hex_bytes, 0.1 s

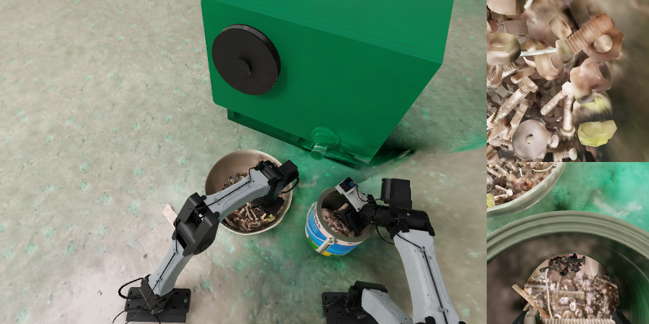R 315 788 327, -39 80 46, 78 2 63, 58. L 82 888 368, 2 100 0, 78 -1 -62, 22. Camera 974, 0 84 54, 100 0 0

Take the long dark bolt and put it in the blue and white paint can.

7F58117FA7F6800812C41800800800800800800C72
